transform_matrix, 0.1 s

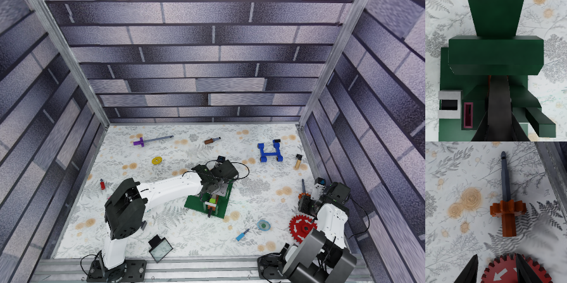R 211 -428 75, 47 -3 -88, -33 -93 -15, 45. L 293 -61 105, 44 -13 -89, -30 -95 -1, 20. Camera -115 -36 903, 63 -1 -78, -2 -100 0
right matrix: 0.819 -0.332 0.467 0.211 -0.362 -0.932 -0.027 -0.428 0.444 -0.147 -0.884 0.075; gripper: 0.045
left matrix: 0.846 -0.301 0.440 0.293 -0.274 -0.954 -0.125 -0.061 0.458 -0.015 -0.889 0.105; gripper: 0.020

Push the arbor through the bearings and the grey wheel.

right matrix: 0.616 -0.275 0.738 0.223 -0.440 -0.897 0.033 -0.442 0.653 -0.345 -0.674 0.081
left matrix: 0.845 -0.302 0.441 0.293 -0.275 -0.953 -0.125 -0.061 0.458 -0.016 -0.889 0.105; gripper: 0.000
